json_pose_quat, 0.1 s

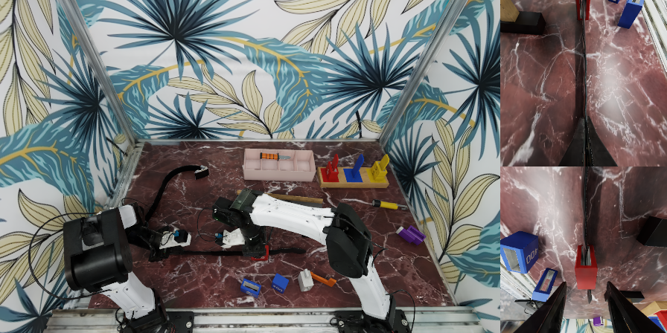R 201 19 78, 0 -18 -98, 100 -2 0, 52. L 206 270 30, -2 -66 -75, -100 3 0, 3. Camera -116 55 865, 63 -1 -77, -1 -100 1
{"right": {"position": [0.201, 0.019, 0.078], "rotation": [0.063, 0.713, 0.696, -0.064], "gripper": 0.052}, "left": {"position": [0.206, 0.270, 0.030], "rotation": [0.252, 0.653, -0.671, 0.244], "gripper": 0.003}}

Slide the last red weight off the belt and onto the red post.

{"right": {"position": [0.201, 0.018, 0.075], "rotation": [0.065, 0.712, 0.696, -0.066]}, "left": {"gripper": 0.000}}
